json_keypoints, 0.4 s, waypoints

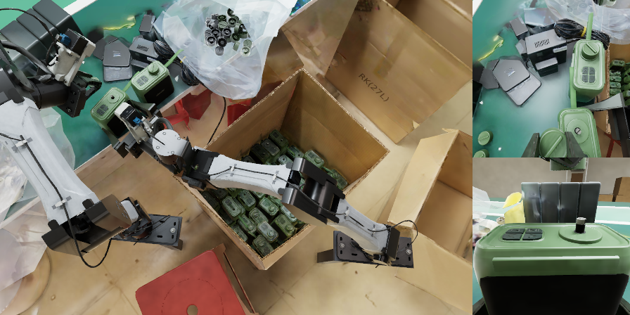R 225 352 793, 53 85 2, 85 -53 1, 89. L 249 380 902, 65 -31 -69, -51 -85 -9, 23. Camera -99 47 1487, 34 3 -94, 9 -100 0
{"right": {"points": [161.7, 250.5, 790.5, 178.9, 381.2, 792.7, 271.7, 323.2, 794.2]}, "left": {"points": [171.5, 417.3, 984.7, 238.4, 361.3, 899.5, 260.4, 398.2, 903.5]}}

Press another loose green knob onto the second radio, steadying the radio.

{"right": {"points": [161.7, 250.5, 790.5, 184.9, 377.4, 792.8, 265.6, 327.0, 794.1]}, "left": {"points": [170.2, 399.4, 982.1, 241.3, 355.3, 895.5, 250.6, 373.0, 896.5]}}
